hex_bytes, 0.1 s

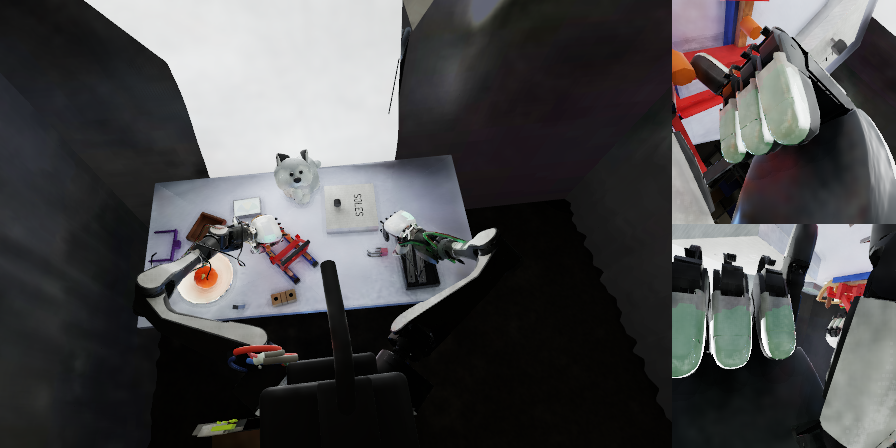R 177 1227 585, -51 82 -26, 46 0 -89, 40, tips 29 100 70, 35 37 77, 15 70 -3, 30 67 -19, 44 66 -31. L -256 1214 573, -6 100 -4, 82 7 57, 15, tips 8 -94 84, 7 -52 87, 16 -80 19, 36 -79 13, 54 -79 7. Camera 1281, -1 88 48, 100 1 0

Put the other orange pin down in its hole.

8008008008057FF8079A0800800800800800800800800800800800800800800800800800800800800800FFF800800800800800800800800800800800800800800800
